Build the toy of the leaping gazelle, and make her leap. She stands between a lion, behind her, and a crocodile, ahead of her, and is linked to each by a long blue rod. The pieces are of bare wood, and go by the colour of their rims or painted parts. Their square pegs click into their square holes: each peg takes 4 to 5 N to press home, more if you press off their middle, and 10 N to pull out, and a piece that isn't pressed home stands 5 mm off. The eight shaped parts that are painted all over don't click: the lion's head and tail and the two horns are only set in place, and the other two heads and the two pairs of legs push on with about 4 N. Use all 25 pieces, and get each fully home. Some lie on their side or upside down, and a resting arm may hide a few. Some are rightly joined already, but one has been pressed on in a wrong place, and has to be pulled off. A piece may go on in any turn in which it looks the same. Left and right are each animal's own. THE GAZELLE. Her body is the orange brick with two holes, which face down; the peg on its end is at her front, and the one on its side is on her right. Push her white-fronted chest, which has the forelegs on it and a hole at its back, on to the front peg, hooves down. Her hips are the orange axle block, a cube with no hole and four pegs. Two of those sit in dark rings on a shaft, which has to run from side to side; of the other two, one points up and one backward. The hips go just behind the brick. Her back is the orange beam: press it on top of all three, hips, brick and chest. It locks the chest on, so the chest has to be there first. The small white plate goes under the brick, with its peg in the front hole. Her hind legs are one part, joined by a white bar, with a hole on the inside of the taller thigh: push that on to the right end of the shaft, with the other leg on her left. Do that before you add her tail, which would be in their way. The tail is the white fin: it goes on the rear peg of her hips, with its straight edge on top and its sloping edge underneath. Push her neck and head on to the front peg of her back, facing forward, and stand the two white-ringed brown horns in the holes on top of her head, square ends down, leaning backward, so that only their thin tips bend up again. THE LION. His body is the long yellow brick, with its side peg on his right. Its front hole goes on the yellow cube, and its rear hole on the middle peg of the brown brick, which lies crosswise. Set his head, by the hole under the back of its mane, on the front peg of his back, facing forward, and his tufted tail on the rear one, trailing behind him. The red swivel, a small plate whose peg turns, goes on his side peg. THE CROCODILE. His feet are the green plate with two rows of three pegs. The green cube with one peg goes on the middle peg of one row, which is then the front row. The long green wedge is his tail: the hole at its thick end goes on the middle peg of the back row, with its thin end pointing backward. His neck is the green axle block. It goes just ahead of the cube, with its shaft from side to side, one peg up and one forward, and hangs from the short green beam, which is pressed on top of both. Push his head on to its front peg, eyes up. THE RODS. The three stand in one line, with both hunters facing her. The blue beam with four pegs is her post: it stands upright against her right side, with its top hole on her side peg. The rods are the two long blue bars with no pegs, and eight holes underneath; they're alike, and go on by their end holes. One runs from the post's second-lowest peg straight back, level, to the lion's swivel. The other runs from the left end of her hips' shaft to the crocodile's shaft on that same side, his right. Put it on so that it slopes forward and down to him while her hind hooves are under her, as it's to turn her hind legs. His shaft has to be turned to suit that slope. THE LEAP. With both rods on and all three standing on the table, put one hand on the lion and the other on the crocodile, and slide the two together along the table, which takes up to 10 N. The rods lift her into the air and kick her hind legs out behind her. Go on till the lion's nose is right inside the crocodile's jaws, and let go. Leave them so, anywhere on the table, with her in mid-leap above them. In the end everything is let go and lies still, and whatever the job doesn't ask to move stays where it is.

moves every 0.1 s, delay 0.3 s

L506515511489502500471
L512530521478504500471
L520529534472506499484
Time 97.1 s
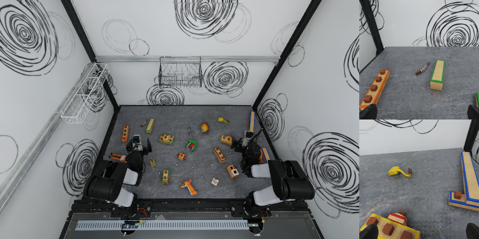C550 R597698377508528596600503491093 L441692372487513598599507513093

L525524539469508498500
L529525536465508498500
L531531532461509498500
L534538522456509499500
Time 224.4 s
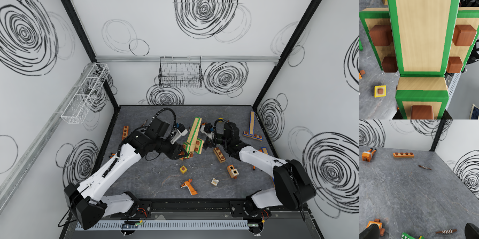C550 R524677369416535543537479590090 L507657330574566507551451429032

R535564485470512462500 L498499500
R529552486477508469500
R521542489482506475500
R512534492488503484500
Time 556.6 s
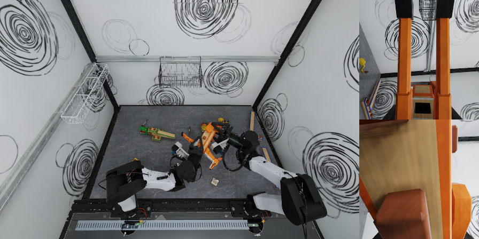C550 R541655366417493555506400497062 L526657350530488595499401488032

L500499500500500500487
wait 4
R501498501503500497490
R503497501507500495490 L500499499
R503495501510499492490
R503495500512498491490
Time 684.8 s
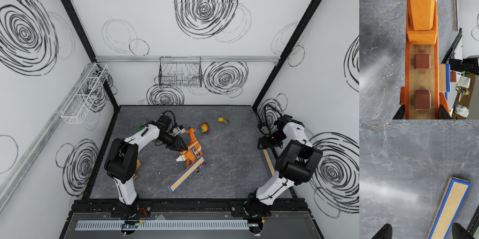C550 R633700359493599509599506513064 L510688350578558477551419471032

R509514493495503496500
R505512493495501496500
R505510492496501496500
R504508492496501497500
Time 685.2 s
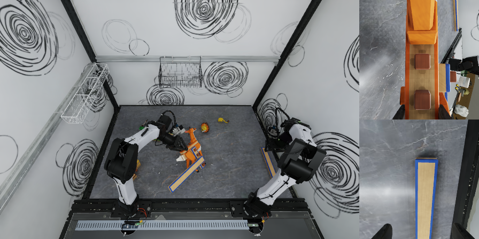C550 R639702356497600505600503499064 L510688350579558477551419471032

R504507492496501497500
R504507493496500497500
R504507493496500497500
R504507493496500497500
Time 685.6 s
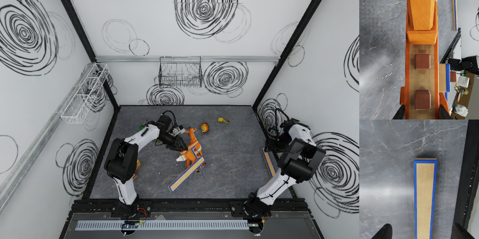C550 R639704356497600505600503498064 L510687350579557477550419471032

R504507492496500497500
R504506493496500497500
R503506493496500497500
R503505494497500497500
R503505495497500498500
R502505495497500498500
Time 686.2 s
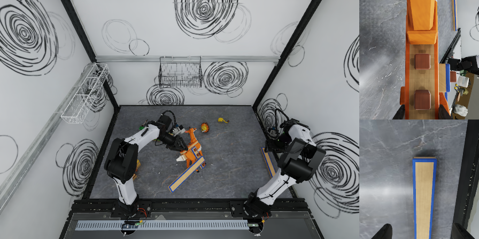C550 R640704356498600504600502498064 L510687350579557477550419471032

R502504495497500498500
R502504495497500498500
R502504495497500498500
R502504495497500498500
R502504495497500498500
R502504496
R501504497
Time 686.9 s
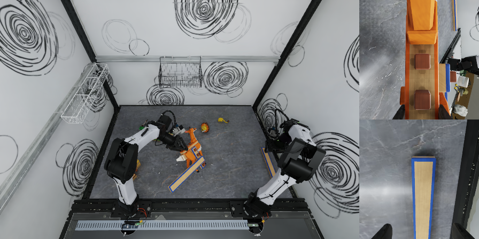C550 R640704355499600503600501498064 L510687350579557477550419471032

R500503498
R500502499
hold
hold
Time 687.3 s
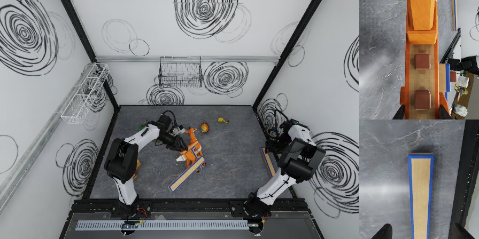C550 R641705354500600501600500498064 L510687350579557477550419471032

hold
R499508501
R498516502
R498523502
R499523503
R501519505
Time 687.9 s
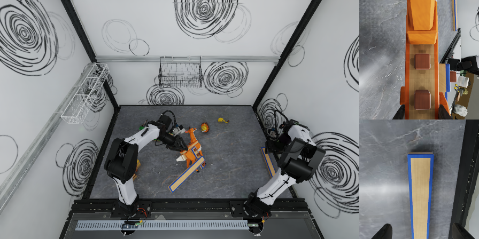C550 R640707354500600501600500498064 L510687350579557477550419471032

R501514506
R501511505
R500510504
R500510504
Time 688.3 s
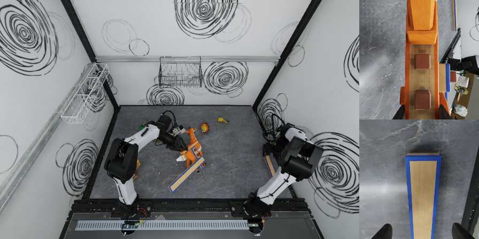C550 R640713354499600499600501497064 L510687350579557477550419471032

R500510503
R499510503
R499508502
R499504503
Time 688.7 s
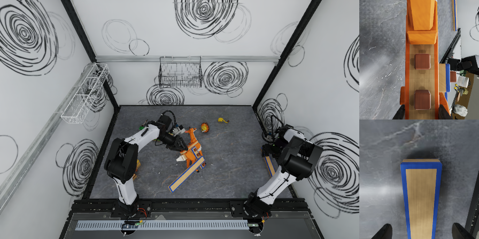C550 R641717354500600500600500497064 L510687350579557477550419471032

R499502502
R499501502
R498500501
R498500501
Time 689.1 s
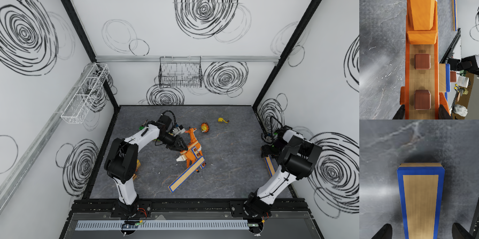C550 R641719354500600501600500497064 L510687350579557477550419471032

R498500501
R498500501
R498500501
R498500501
R498500501
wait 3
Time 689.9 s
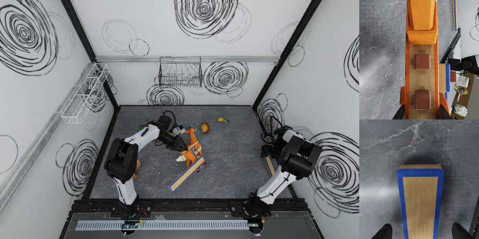C550 R640719355500600501600500498064 L510688350579557477550419472032

hold
R500500500500500500460
R500500500500500500460
R500500500500500500473
